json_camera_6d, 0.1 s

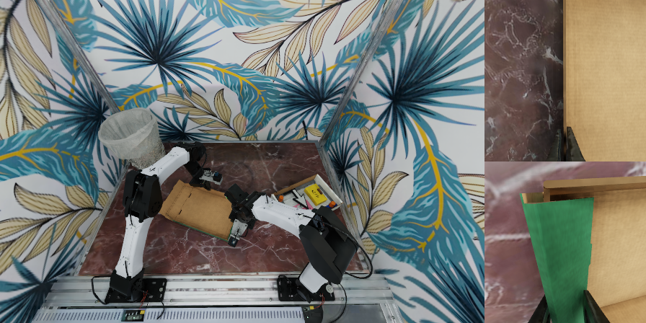R -11 256 765, -19 50 84, -90 -44 6, 31. L -163 128 857, 37 74 57, -34 68 -66, 3. Camera 798, 1 -62 -78
{"right": {"position": [-0.011, 0.256, 0.765], "rotation": [-0.400, 0.744, -0.535, -0.896, -0.441, 0.057], "gripper": 0.031}, "left": {"position": [-0.163, 0.128, 0.857], "rotation": [0.868, -0.047, -0.495, -0.337, 0.675, -0.656], "gripper": 0.003}}

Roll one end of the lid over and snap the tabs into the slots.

{"right": {"position": [-0.013, 0.271, 0.759], "rotation": [-0.376, 0.718, -0.587, -0.900, -0.434, 0.046], "gripper": 0.030}, "left": {"position": [-0.164, 0.125, 0.859], "rotation": [0.870, -0.046, -0.491, -0.327, 0.690, -0.646], "gripper": 0.000}}
